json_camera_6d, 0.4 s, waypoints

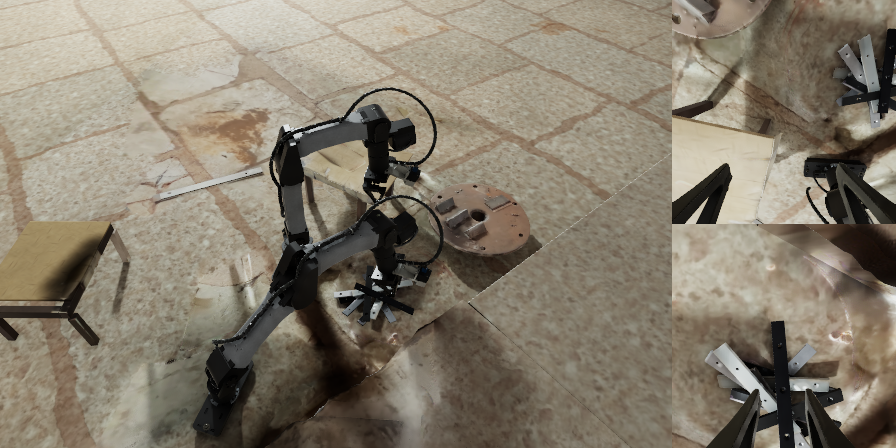R 163 177 1234, 27 74 61, -41 66 -63, 41. L 131 -102 1303, 12 66 74, -30 73 -61, 93. Camera 1112, 0 -69 -72
{"right": {"position": [0.163, 0.177, 1.234], "rotation": [0.871, 0.085, -0.484, -0.412, 0.662, -0.625], "gripper": 0.041}, "left": {"position": [0.131, -0.102, 1.303], "rotation": [0.948, 0.144, -0.285, -0.296, 0.733, -0.612], "gripper": 0.093}}

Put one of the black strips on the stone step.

{"right": {"position": [0.150, 0.220, 1.287], "rotation": [0.921, 0.092, -0.378, -0.332, 0.695, -0.638], "gripper": 0.041}, "left": {"position": [0.132, -0.102, 1.302], "rotation": [0.947, 0.144, -0.287, -0.297, 0.733, -0.612], "gripper": 0.093}}
